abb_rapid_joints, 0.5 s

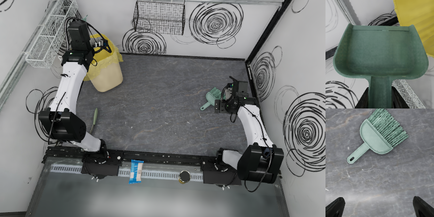R joints -3 66 49 -48 -1 -3, 265 -317 140, 42 0 -91, -1 -100 0, 92. L joints 2 86 91 -24 -34 103, 439 407 408, 78 57 -28, -44 18 -88, 26. Camera -198 -13 945, 48 2 -88, 6 -100 1
T_ROB_R: MoveAbsJ [-3.4,65.6,48.7,-48.1,-1.2,-2.8], vmax, fine, tool0;
T_ROB_R: g_MoveTo 91.7;
T_ROB_L: MoveAbsJ [1.5,85.8,90.6,-24.1,-33.9,103.4], vmax, fine, tool0;
T_ROB_L: g_MoveTo 26.1;

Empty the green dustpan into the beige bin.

T_ROB_R: g_MoveTo 92.5;
T_ROB_L: MoveAbsJ [1.5,87.0,93.3,-30.4,-33.5,96.9], vmax, fine, tool0;
T_ROB_L: g_MoveTo 0.0;
